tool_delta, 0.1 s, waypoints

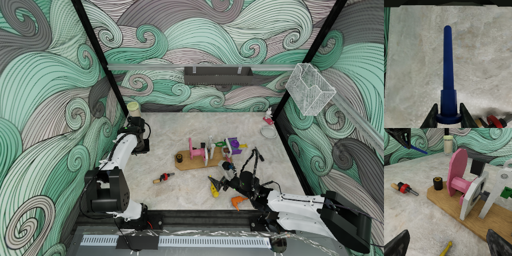R 119 737 342, -71 29 64, 67 -1 74, 95. L -279 720 451, -19 94 27, 97 14 20, 29. Camera 861, 0 76 65, 100 0 0

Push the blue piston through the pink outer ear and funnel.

R500500500501501501501 L509516486486498526471
